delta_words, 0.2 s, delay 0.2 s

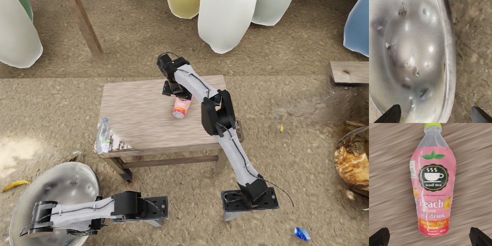R -43 771 618, 5 96 28, 97 2 -25, 88. L -519 1161 131, -47 83 30, 85 51 -9, 77. Camera 1394, -2 86 52, 100 2 0

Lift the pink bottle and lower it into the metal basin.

R right 6 down 46 away 14 tipnear 2 tipright 1 open 1 L close 1
